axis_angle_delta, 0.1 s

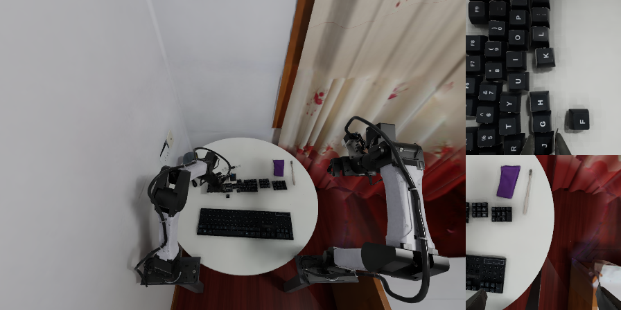R 275 -347 319, 46 2 -89, 3 -100 -1, 92. L 373 111 21, -2 -48 -88, -100 0 3, 16. Camera -127 53 883, 65 1 -76, -1 -100 -2

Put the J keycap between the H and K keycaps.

right position: 0.0 0.0 0.0; rotation: -0.13 -0.70 0.70 0.1
left position: 0.9 -0.4 2.7; rotation: -0.36 -0.93 0.00 3.8; gripper: 1.2
